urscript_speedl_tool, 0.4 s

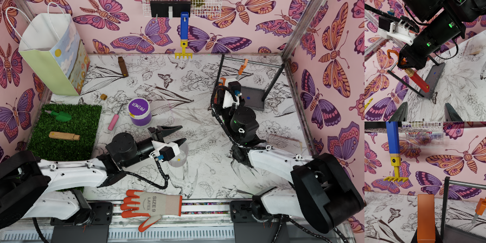R 142 621 467, -22 0 98, 98 1 22, 10. L 5 639 301, 90 1 44, 31 69 -66, 41. Camera 849, 1 88 48, 100 -2 0

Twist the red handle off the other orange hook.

speedl(in_tool([0.018, -0.103, -0.055, 0.30, 0.10, 0.00]), a=5) # right
rq_move(255) # right
speedl(in_tool([-0.025, -0.012, -0.019, 0.11, -0.03, -0.33]), a=5) # left
rq_move(130) # left
